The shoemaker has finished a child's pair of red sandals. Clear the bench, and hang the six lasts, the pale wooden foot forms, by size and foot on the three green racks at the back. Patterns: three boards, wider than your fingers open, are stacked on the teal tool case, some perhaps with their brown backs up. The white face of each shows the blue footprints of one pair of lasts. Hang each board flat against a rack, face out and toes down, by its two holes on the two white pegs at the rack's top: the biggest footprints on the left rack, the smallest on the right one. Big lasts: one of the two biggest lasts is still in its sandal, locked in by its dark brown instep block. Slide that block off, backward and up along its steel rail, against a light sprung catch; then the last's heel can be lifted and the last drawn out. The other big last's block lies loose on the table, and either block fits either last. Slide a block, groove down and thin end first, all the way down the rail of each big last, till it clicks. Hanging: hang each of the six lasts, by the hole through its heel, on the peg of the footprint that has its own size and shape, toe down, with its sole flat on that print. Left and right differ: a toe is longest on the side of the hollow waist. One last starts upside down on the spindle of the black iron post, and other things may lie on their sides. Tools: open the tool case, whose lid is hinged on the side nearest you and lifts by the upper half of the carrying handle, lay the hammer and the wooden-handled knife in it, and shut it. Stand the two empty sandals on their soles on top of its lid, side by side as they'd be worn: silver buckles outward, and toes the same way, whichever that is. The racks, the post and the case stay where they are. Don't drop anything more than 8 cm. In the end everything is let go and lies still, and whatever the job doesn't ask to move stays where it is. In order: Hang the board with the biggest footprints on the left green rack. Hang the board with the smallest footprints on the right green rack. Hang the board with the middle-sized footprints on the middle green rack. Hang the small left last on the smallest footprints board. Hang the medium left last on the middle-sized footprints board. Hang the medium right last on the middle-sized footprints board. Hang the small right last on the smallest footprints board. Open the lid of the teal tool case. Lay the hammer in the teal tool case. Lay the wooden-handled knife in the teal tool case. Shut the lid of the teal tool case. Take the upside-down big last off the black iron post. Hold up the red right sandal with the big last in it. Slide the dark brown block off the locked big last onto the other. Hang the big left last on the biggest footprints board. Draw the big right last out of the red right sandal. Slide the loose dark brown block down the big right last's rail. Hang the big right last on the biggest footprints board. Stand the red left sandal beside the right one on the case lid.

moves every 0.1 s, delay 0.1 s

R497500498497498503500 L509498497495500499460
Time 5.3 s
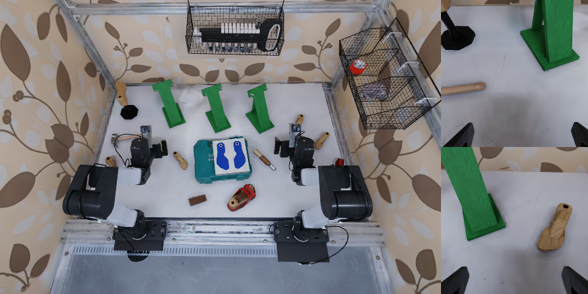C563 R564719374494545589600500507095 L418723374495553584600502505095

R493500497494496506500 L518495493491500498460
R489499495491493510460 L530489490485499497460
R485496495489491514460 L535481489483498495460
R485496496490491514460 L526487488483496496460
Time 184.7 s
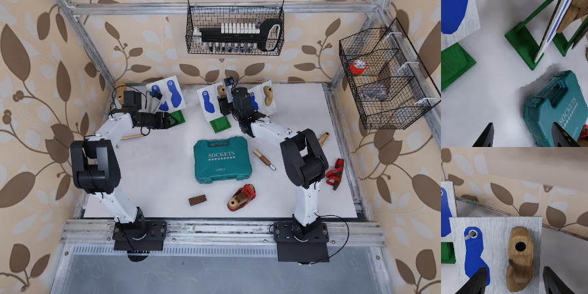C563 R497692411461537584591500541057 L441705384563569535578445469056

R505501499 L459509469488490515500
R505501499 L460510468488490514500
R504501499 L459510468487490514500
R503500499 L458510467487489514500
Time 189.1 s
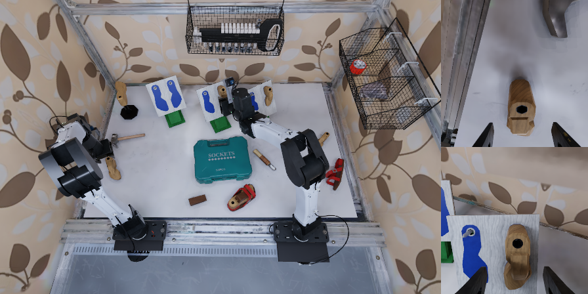C563 R498693410463538585592500540057 L370725352499600500592500540056

hold
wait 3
L501499502501498500500
L501507501
L501514501
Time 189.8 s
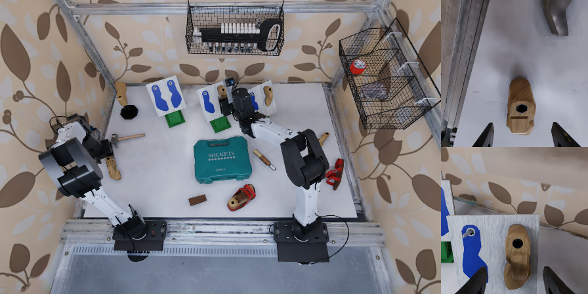C563 R498693410463538585592500540057 L371726352500600500591500541056

L501518501
L501519502
L500515504
L499512505502499501500
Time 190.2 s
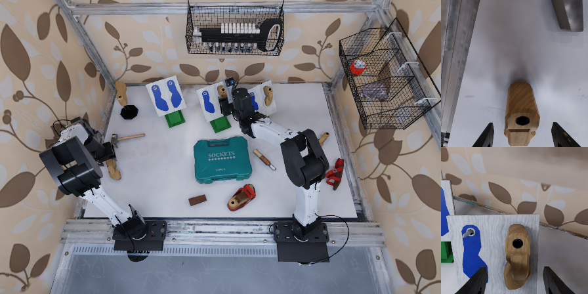C563 R498693410463538585592500540057 L371731351500600498591500542056

L499511504
L500511503
L501511503
L500508502501501501500
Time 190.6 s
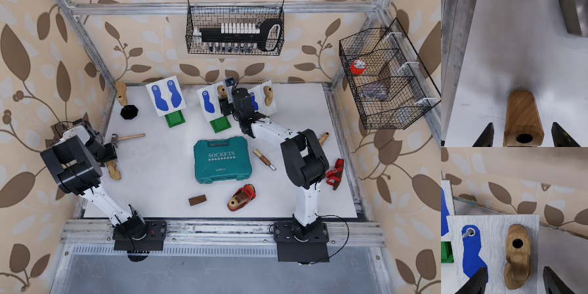C563 R498693410463538585592500540057 L371734351500600499590500543056

L498505502
L498503501
L499502501
L499502501
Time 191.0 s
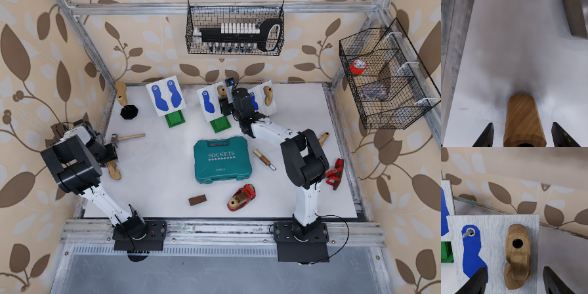C563 R498693410463538585592500540057 L371734351500600499590500543056

L499502501
L499502501
L500502500
L500502500
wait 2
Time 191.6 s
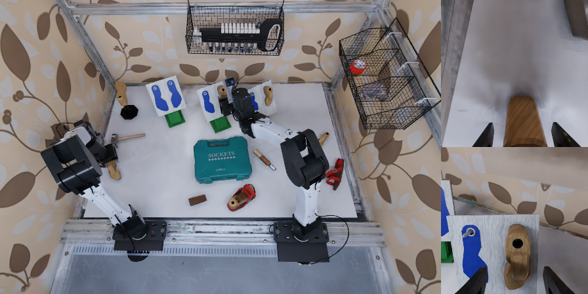C563 R498693410463538585592500540057 L371735351500600499591500542056

hold
L500500500500501500460
L500500500500501500460
L500500500500501500463
